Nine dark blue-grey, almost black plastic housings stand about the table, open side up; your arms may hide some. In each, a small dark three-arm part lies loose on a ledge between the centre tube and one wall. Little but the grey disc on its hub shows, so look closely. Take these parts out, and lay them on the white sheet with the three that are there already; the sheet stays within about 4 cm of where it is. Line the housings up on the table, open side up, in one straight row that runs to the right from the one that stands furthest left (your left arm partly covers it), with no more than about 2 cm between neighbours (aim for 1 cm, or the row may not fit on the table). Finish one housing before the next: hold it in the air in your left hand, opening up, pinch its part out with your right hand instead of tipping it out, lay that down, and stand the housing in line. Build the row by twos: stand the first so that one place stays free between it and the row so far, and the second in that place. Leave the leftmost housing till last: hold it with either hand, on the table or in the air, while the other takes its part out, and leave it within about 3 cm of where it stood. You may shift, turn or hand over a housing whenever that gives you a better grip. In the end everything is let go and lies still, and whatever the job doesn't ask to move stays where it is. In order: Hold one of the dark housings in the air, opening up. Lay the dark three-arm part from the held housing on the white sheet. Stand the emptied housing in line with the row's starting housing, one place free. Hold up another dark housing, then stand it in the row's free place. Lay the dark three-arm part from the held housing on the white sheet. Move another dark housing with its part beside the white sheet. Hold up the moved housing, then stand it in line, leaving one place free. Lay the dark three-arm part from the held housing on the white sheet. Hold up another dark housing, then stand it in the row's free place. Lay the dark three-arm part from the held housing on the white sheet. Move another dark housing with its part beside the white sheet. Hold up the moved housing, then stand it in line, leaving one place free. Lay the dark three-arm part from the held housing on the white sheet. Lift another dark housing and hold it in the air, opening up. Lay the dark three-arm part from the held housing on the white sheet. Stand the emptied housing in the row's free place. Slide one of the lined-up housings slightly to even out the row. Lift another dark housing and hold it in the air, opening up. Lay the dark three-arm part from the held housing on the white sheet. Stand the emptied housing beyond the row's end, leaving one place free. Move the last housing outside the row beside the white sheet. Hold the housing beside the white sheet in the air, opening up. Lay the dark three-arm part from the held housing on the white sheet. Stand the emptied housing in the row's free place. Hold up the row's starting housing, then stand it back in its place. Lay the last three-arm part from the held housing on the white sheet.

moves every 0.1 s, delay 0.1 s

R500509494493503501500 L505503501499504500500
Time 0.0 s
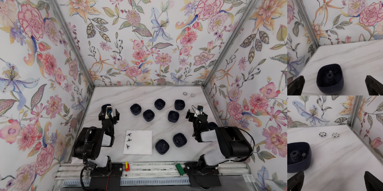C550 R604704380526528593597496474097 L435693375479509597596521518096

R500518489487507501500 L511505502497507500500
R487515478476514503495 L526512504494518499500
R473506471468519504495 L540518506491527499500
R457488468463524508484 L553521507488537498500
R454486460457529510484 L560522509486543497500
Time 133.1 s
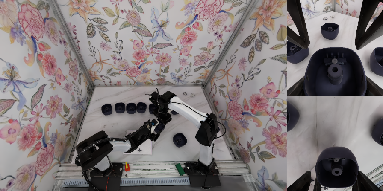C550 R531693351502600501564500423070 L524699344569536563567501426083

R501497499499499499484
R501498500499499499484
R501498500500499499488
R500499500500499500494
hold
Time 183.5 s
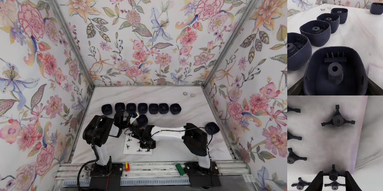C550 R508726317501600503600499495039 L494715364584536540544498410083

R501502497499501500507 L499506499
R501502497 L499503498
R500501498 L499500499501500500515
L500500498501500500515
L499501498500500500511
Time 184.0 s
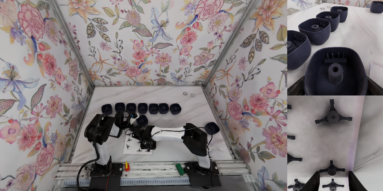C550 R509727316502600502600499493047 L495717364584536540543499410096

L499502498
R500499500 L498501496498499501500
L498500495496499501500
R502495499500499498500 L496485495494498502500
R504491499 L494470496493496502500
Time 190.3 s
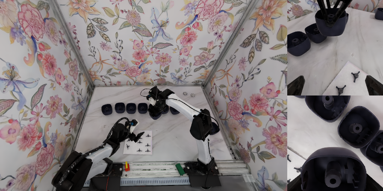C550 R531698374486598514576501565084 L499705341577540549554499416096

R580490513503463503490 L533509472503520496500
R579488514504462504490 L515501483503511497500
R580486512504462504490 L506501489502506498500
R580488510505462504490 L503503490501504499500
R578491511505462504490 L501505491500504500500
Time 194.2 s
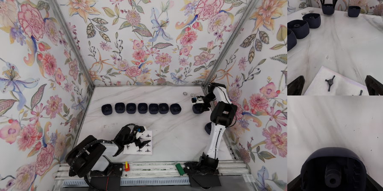C550 R617717394473596498500502600084 L507708334586536536539499408096

R500513499
R500511498
R500507498499500500514
R500506498499500500512
R500506497498500500510
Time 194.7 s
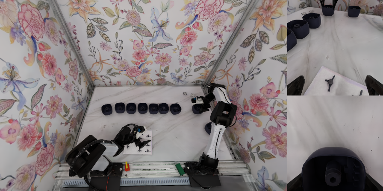C550 R617718394474596499500501600095 L507708334586536536539499408096

R500506496
R499502495
R499497493497500501500
R499477495497503500500
R500460495498506500500
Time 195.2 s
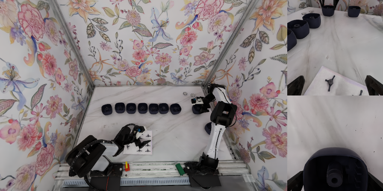C550 R617718393473596497500503600095 L507708334586536536539499408096

R502449495500518499500
R503449490500529500500
R503462480499543501500
R504477475500552502500
R507493472499559502500
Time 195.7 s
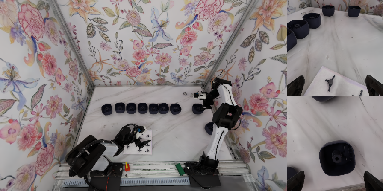C550 R617700388476597507533501594095 L507708334586536536539500408096

R510499479501561501500
R512502484502562500500
R513502484502563498500
R514501483502563498500
R515500482502564497500
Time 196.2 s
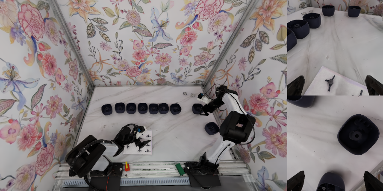C550 R617700373484597518587505549095 L507708334586536536539500408096

R516500481502564497500
R516501479502564497500
R516501478502564497500
R516501476502564496500
R515501477502564496500
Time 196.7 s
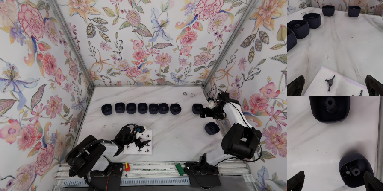C550 R619699360502598521597503476095 L507708334586536536539500408096

R513501477502564496500
R513510478503563496500
R513518476503562496500
R512528478501554496500
R512531483501546495500
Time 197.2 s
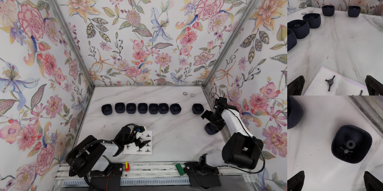C550 R620704347515598512557501418095 L507708334586536536539500408096

R511523492502531494500
R509515498502519494500
R509506504502510494500
R509502506502505494500
R509501506501503495500
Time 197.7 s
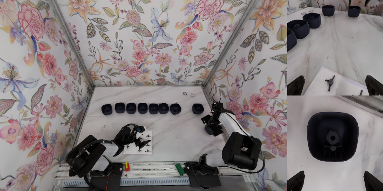C550 R620710344519598507535501406095 L507708334586536536539500408096

R508502505500502495500
R508502504500502495500
R508502504500501495500
R507502504500501496500
R504502502499501497500
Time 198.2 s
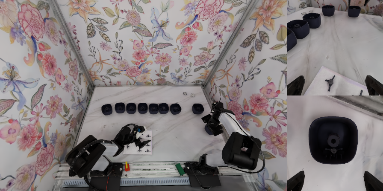C550 R622710345522597509533501406095 L507708334586536536539500408096

R502503501
hold
hold
hold
hold
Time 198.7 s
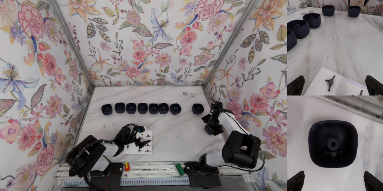C550 R622710345524597507533499405095 L507708334586536536539500408096

hold
R502502503501499500500
R504505507
R504515507
R503523505
R506524503
R510520503501498500500
R519511508
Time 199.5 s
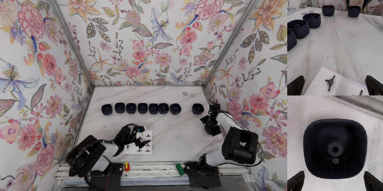C550 R623718346523597506533498406095 L507708334586536536539500408096

R526505510501498500500
R524501510
R520497512502498501500
R512494512503498501500
R506494510503498501500
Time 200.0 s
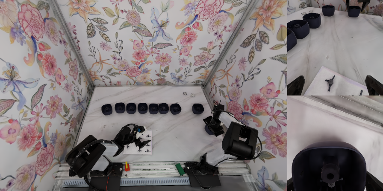C550 R631720348524597505532497405095 L507708334586536536539500408096

R502496507503498501500
R501496506503498501500
R501496506503499501500
R501496506
R501496505502499501492
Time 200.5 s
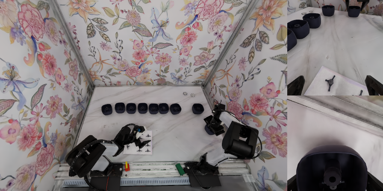C550 R631720348524597506533498406095 L507708334586536536539500408096

R501496504502499501492
R501497503501500500484
R500499501500500500484
R500499500500500500484
R500499499500500500492
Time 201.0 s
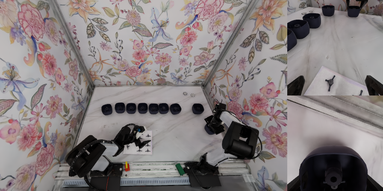C550 R632720349523597507534499406084 L507708334586536536539500408096

R499495498499500500492
R498490497498499501492
R493480498499493500490
R488474498499487500490
R472478497500473500490
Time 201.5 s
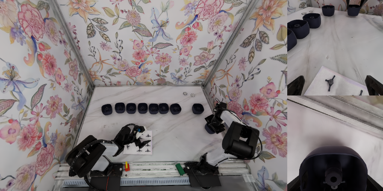C550 R631716350522597508537499407084 L507708334586536536539500408096

R459484498500460500490
R446494497499450500490
R439503491497445500490
R438506490496443500490
R439504492498442500490
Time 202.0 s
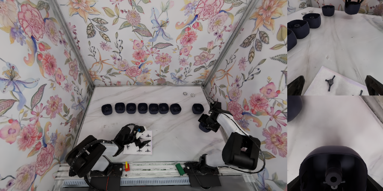C550 R613711350514597521582500443084 L507708334586536536539500408096

R441503493499442500490
R440504491499442500490
R440504491499442500490
R440504491499442501490
R440504490499442501490
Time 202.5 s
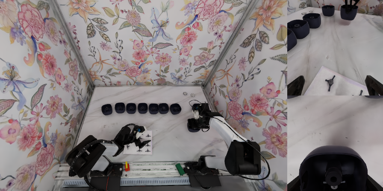C550 R590711350497597525599500513084 L507708334586536536539500408096

R441504489499442501490
R440504490498442500490
R440503491498442501490
R440500493499441501490
R441499492499441502490
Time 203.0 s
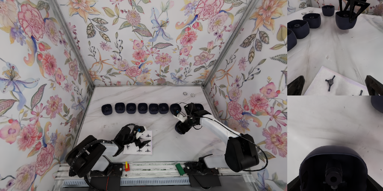C550 R567712348482597515564500576084 L507708334586536536539500408096

R442500490499441502490
R443501488498441501490
R444502487497442501490
R444502487497443501490
R453509487497452501490
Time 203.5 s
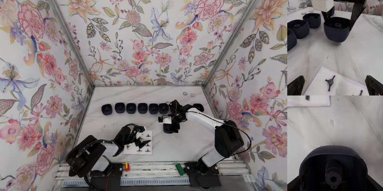C550 R543712349476597500496499600084 L507708334586536536539500408096

R462516486496460501490
R479517485495475500490
R489513487495486500490
R496506489496493500490
R497503490496496501490
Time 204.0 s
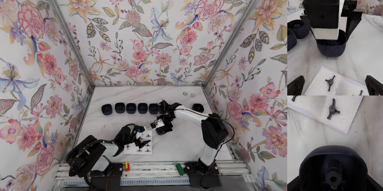C550 R534716348478597493465499594084 L507708334586536536539500408096

R497503490496497501490
R497503490495498500490
R498503490495498500490
R498503490495499500490
R498502491496499500490
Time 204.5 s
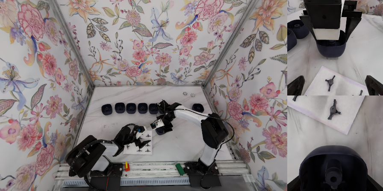C550 R533716347477597492463499593084 L507708334586536536539500408096

R499502492497499500490
R500501495
R501501497
R502502498
R501501499
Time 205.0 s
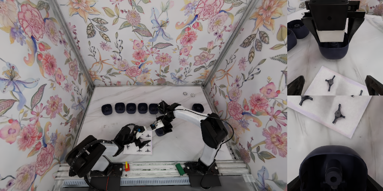C550 R533716346477597489462502593084 L507708334586536536539500408096

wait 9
R501504500
R500506501
R500509500
R500511500
R500508501
R499504503
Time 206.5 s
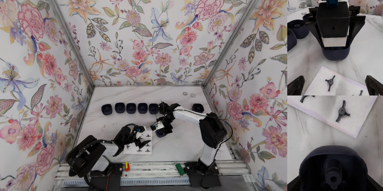C550 R534719344479597487462504593084 L507708334586536536539500408096

R498500504502500501514
R498500504502500501512
R498500503501500501510
R499500502
R501496500500500500500
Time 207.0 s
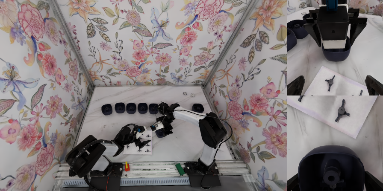C550 R533719345478597488462503593095 L507708334586536536539500408096

R503493497499501499500
R504476496498502498500 L500499500
R505459496498504498500 L500499501
R505437503499514498500 L505499504500499500500
R506424507501524498500 L511498507501498499500
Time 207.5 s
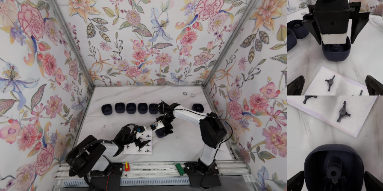C550 R533713345479597486465506594095 L507708334586537536539500408096

R511429512502539497492 L527498514
R517442513502550495492 L541495522
R521465513500557493484 L539491522502498498500
R523480517500561493484 L529489518502498497500
R523487519500563494484 L513491511502498498500
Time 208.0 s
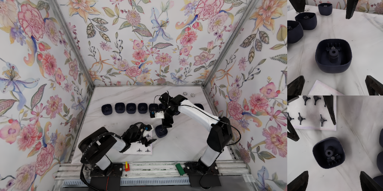C550 R535696349480598498516505599075 L520709338586537534537500407096

R523487521501563494484 L505497507
R522486521502564495484 L502498505
R522485522502564495484 L501498504
R521487522501564496488 L502498504
R521490522500564496494 L502498504
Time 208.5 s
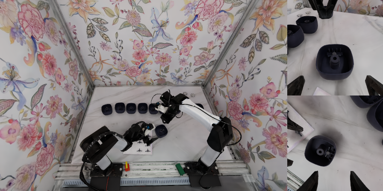C550 R541693355490599507578504562047 L520708339586537535538500407096

R521494521498563496500 L502497503
R521496520497563496500 L501497502
R522495519497563496500 L500498501
R522494519498563496500
R522494518498563497500
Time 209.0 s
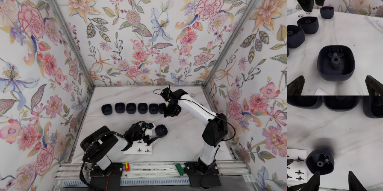C550 R546694361498600504600502493046 L521708339586537536538500408096

R521494518498562497500
R521494517498558498500
R520494517498553498500
R517495512499539498500
R512495509500527498500
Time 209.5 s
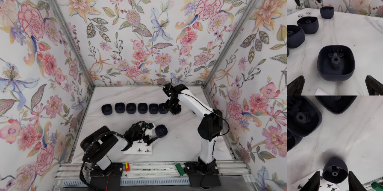C550 R550693368501600501575500433046 L521708339586537536538500408096

R509495504500516498500
R507495503501509498500
R507495503501506498500
R507495503501504498500
R507495503501503498500
